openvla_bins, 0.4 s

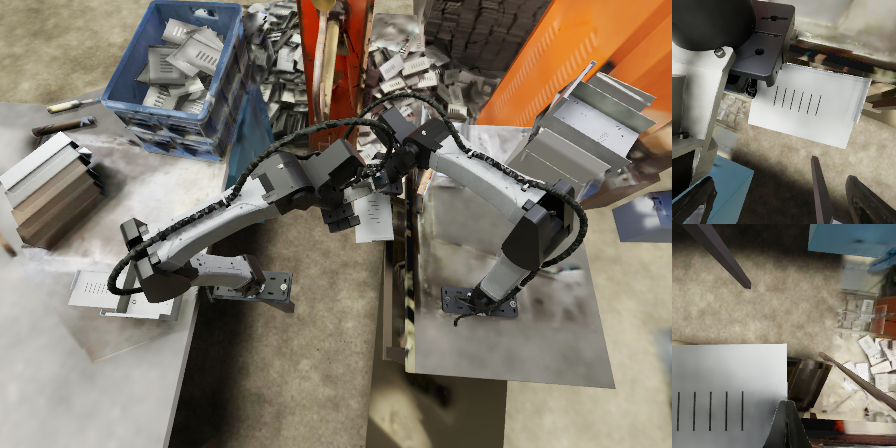R 94 -94 792, -36 30 88, -2 -95 31, 2. L 28 -51 687, 41 5 91, 26 95 -17, 93. Camera 854, 0 -35 -94

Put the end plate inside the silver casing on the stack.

162 110 135 129 129 166 0 111 107 133 133 134 126 254
